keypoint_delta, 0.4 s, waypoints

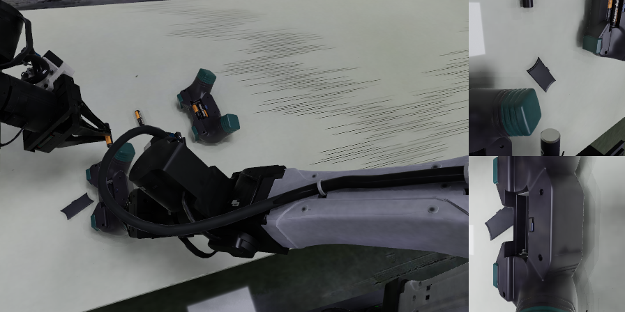R -80 502 178, -60 77 23, 80 54 27, 37. L -146 445 286, 62 75 22, 70 -66 27, 8. Camera 562, 12 86 50, 99 -14 0

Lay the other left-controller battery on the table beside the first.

R501499500507506504497498499 L505514574461533496470516498
